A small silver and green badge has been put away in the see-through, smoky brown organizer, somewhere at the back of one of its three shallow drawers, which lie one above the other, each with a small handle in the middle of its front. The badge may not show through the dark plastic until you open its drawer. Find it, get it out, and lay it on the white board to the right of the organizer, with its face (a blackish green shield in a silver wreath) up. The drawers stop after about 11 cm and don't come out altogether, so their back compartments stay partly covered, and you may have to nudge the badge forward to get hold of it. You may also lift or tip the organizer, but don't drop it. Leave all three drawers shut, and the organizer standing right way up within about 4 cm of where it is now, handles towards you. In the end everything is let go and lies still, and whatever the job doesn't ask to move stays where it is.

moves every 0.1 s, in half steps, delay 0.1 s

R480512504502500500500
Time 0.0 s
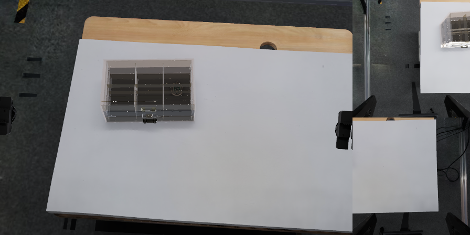C565 R587691331503590543600500492095 L409690340503589546600499495095

R459524509504500500500
R419546517510498499494
R394554524516500500494
R379560532522504500492
R380560541526510501495
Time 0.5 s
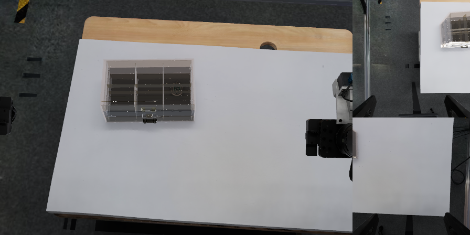C565 R572701332500591542600500501088 L409690340503589546600499495095

R381560549530516501492
R381558555532518502495
R380556558533518504492
R378560562533518504495
R376564560531518505492
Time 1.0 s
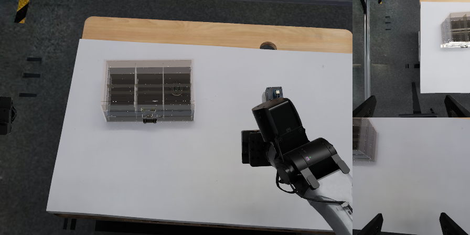C565 R544718337500586551600497504077 L409690340503589546600499495095

R374562558531516505495
R371560556531514507493
R371560556531512507495
R369562553531512507492
R367558553531510509495
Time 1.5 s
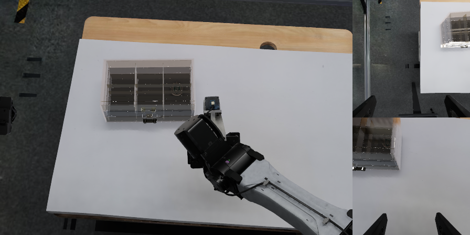C565 R517736344502580560600495504065 L409690340503589546600499495095

R361548556533510510493
R359540558534508512495
R377532552531508511494
R394528544527508509500
R425514534523508506500
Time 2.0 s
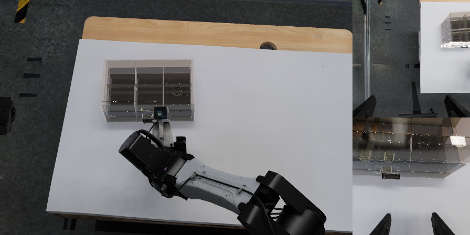C565 R491752351500572569600496504055 L409690340503589546600499495095

R447506528519508506500
R472496519514506502500
R487492513510506503500
R495490509508506501500
R495492507506504501500
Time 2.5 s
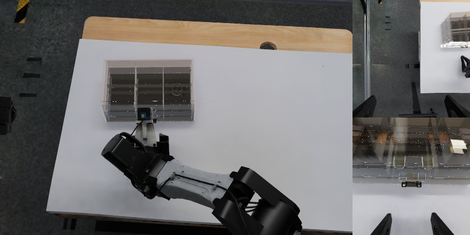C565 R482755354500567574600498503054 L409690340503589546600499495095

R495492507506504499500
R494494505506504499500
R496496504
hold
hold
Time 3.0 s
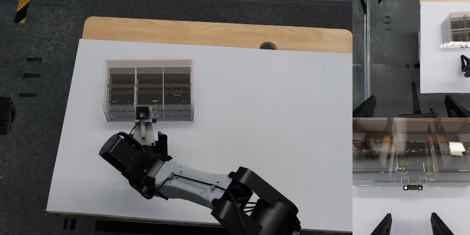C565 R482754355500565576600498501054 L409690340503589546600499495095

hold
hold
hold
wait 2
R502512516
R504524534
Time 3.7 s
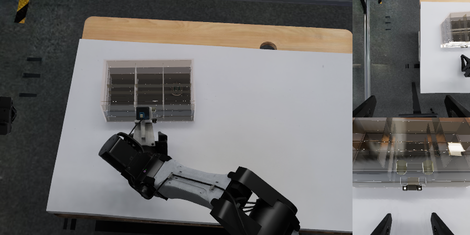C565 R482754355501565576600498501054 L409690340503589546600499495095

R505532548
R506532556
R506520554
R499508544
R495500527498496504500
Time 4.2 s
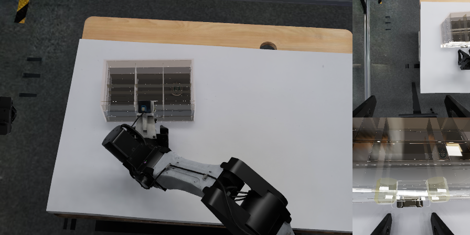C565 R483760363504564576600496498054 L409690340503589546600499495095

R494500515496494504500
R495502507496494502495
R498506504496496500495
R501504506496496500490
R501504506496496500490
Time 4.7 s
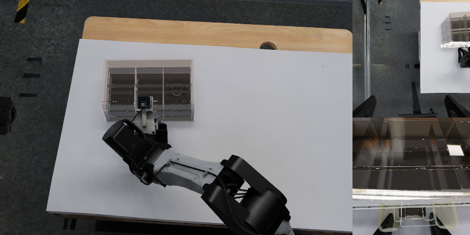C565 R482759365502564577600498499048 L409690340503589546600499495095

R500504504496496500490
R500504502498498500490
R498502500498498500490
R498500500500500500493
R498500498500500500495
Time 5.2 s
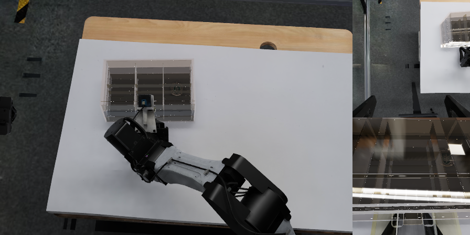C565 R482759365501565576600498500035 L409690340503589546600499495095

R498500500500500500495
R498500480500500500505
R498500460
R500500430
R503500403
R503500381
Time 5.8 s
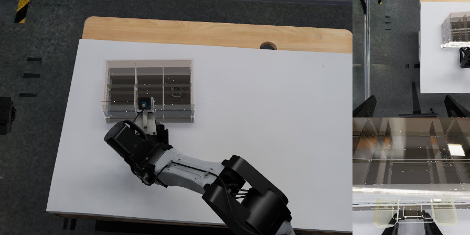C565 R482759362501565576600498500035 L409690340503589546600499495095

R503500379
R504500391
R505500403
R505498421
R507498433
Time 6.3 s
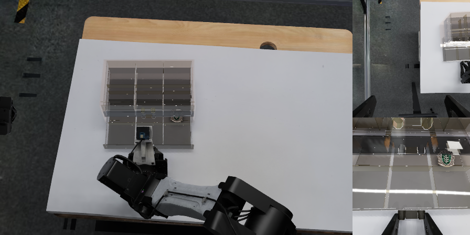C565 R482760345502564577600497499035 L409690340503589546600499495095

R507498451
R506498463
R507496471
R507496473
R507498473
